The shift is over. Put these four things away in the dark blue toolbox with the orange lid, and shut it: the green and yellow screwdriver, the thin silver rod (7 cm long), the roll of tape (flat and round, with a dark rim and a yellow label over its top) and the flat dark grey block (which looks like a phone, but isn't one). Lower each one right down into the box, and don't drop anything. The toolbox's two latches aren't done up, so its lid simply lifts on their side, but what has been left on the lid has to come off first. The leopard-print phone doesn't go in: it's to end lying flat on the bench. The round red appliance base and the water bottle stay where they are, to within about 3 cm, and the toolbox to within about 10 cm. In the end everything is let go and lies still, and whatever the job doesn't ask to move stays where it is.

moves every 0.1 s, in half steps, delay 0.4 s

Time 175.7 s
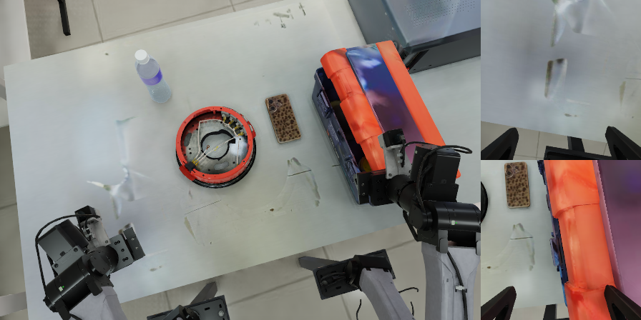C575 R579683288493588547599499516092 L430699249489597522590500544089

R499510497509508497500
R501512496507508498500
R502518494503508499500
R503518490498508499500
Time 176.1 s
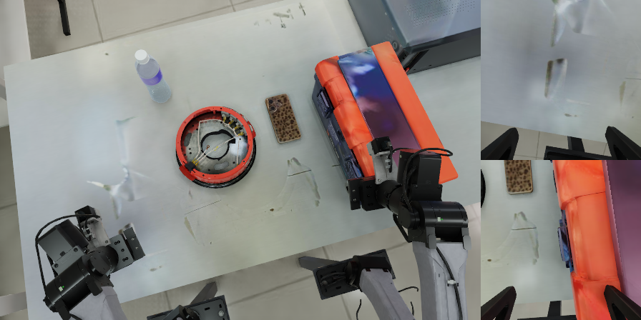C575 R577691285491590542599501517092 L430699249489597522590500544089

R504516487496508501500
R506482481494508500500
R505452477494508500500
R507412473496508501500
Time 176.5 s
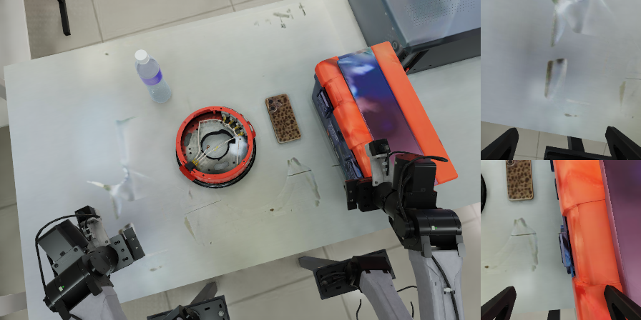C575 R576691287492587549599499517092 L430699249489597522590500544089

R509374471502506501500
R510380470504506499500
R509406465
R506454462494504500500
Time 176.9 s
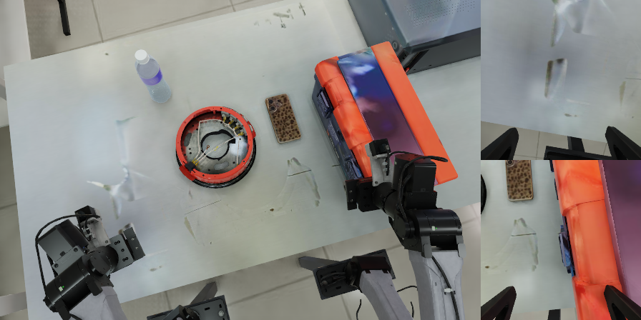C575 R576689287493588548599500516092 L430699249489597522590500544089

R507478466492506499500
R507488471494506500500
R507484477
R506482481
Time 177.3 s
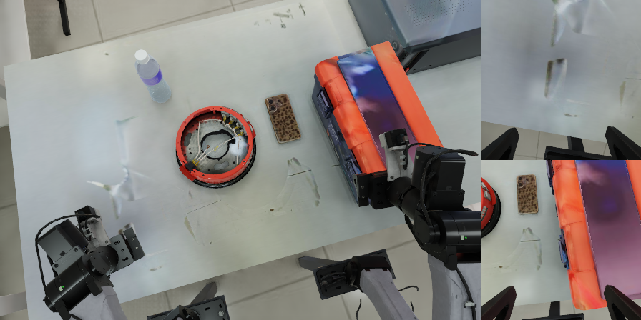C575 R576673286492585552599499516092 L430699249489597522590500544089

R505480483
R505480485
R507480485502506501500
R507480485502506501500
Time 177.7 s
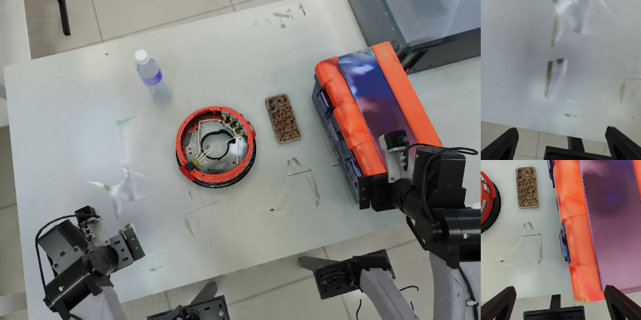C575 R576673285492587548599500516092 L430699249489597522590500544089

R507480485502506501500
R505480485
R505480485
R504480487
R506482487
R506482489504506499500
R506482489504504499500
R506482489504504499500
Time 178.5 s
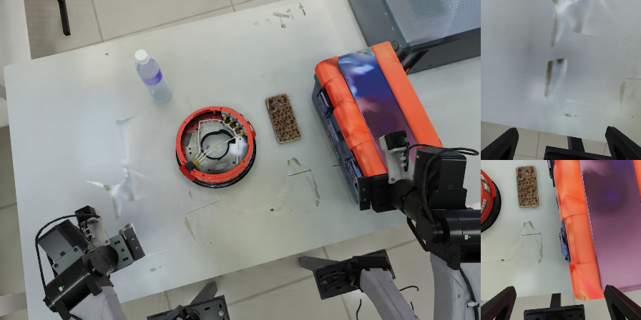C575 R576673284492588548599500516092 L430699249489597522590500544089

R506482489504506499500
R506484489504504499500
R506482489504506499500
R507482490504506499500
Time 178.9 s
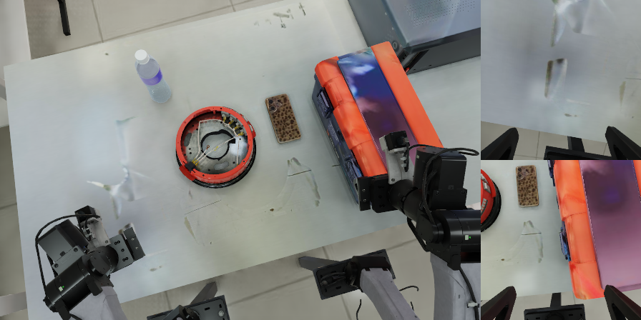C575 R576673284492588547599500516092 L430699249489597522590500544089

R506484489504504499500
R507482490504506499500
R506482489
R506484489
